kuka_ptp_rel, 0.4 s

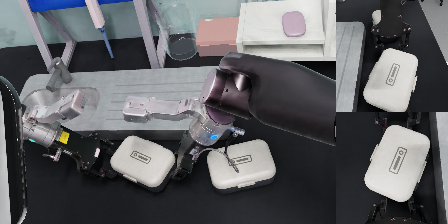R joints 72 31 -96 -87 42 34 36, 397 24 43, -1 51 -86, 100 0 -2, 40. L joints -51 57 72 -83 -27 6 -58, 395 171 39, 1 -65 -76, -100 -1 0, 41. Camera -5 -189 760, 57 28 -77, 18 -96 -22

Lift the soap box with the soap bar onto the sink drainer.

R: PTP_REL {A1 6.20, A2 -5.04, A3 1.52, A4 7.67, A5 0.79, A6 1.04, A7 7.66}
R: GRIP(39.7)
L: PTP_REL {A1 -6.41, A2 -1.23, A3 -2.14, A4 4.58, A5 -1.19, A6 2.22, A7 -7.39}
L: GRIP(40.0)
